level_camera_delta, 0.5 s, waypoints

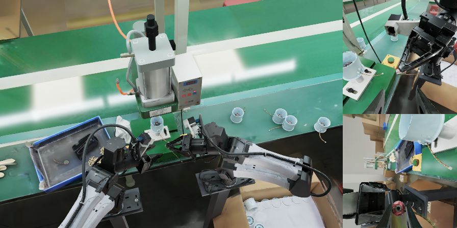R -4 1026 581, -94 30 18, 32 94 12, 18. L -56 1016 556, 79 34 50, 55 -4 -84, 41. Camera 1215, 0 82 58, 100 0 0

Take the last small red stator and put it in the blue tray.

R502497508503505501482 L510506510499497499501
